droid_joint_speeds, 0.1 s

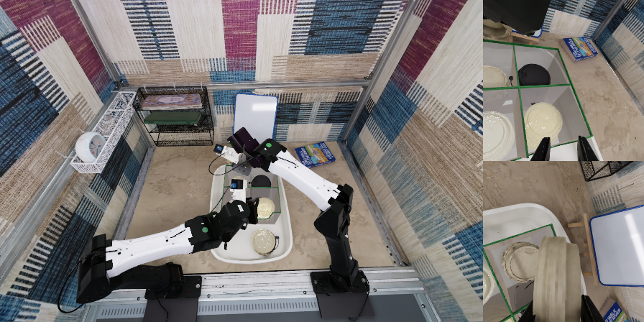R joints 48 117 127 -61 16 -30, 387 50 267, 59 26 -76, 79 -38 48, 29. L joints -67 67 48 -9 -31 -40, 221 5 244, 75 -51 -42, -35 -85 40, 25. Camera -138 43 891, 64 0 -77, -3 -100 -2

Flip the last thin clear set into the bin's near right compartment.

[0.23, 0.24, 0.12, -0.14, 0.55, -0.29, 0.84, -0.33, 0.47, 0.45, -0.87, -0.05, -0.42, 0.73]
